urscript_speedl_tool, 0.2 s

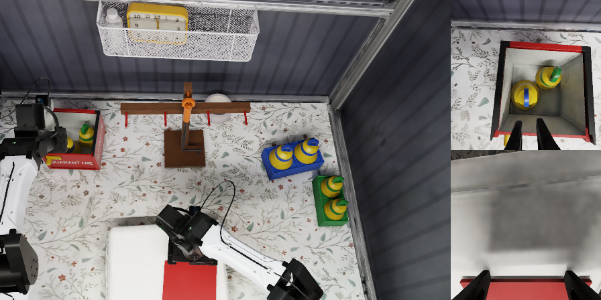R 41 1108 201, 0 100 -5, 100 0 -1, 80. L -351 1043 507, -3 83 56, 100 -1 8, 17. Camera 1205, 11 90 43, 99 -12 0

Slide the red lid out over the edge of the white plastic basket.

speedl(in_tool([-0.010, 0.002, 0.000, 0.00, 0.00, 0.00]), a=5) # right
rq_move(33) # right
speedl(in_tool([0.000, 0.000, 0.000, 0.00, 0.00, 0.00]), a=5) # left
rq_move(209) # left
